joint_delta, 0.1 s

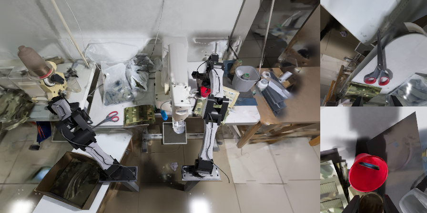R joints -10 134 135 -71 3 -72, 523 -326 134, 32 -9 -94, 82 -47 32, 31. L joints 43 108 88 -74 22 -80, 288 416 106, 20 -31 -93, 83 56 -1, 35. Camera -192 -28 985, 54 1 -84, -1 -100 -3

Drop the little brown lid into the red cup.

R500504477568509512497 L500500500500500500501
